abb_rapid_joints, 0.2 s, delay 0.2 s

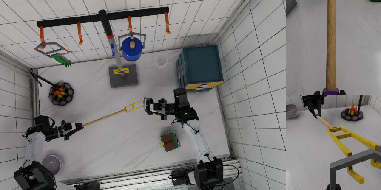R joints 4 102 75 -30 -67 -54, 385 -119 207, 14 93 -34, 99 -15 -1, 5. L joints 18 118 78 -65 61 106, 358 263 97, 13 -87 -47, -99 -16 2, 20. Camera 283 -74 1164, 19 -3 -98, -14 -99 0
T_ROB_R: MoveAbsJ [4.4,101.9,74.9,-29.7,-66.5,-54.0], vmax, fine, tool0;
T_ROB_R: g_MoveTo 4.6;
T_ROB_L: MoveAbsJ [17.9,118.2,77.6,-64.5,60.6,106.4], vmax, fine, tool0;
T_ROB_L: g_MoveTo 19.9;

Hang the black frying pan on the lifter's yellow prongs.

T_ROB_R: MoveAbsJ [4.5,102.2,74.8,-29.3,-66.3,-54.0], vmax, fine, tool0;
T_ROB_R: g_MoveTo 0.0;
T_ROB_L: g_MoveTo 9.1;
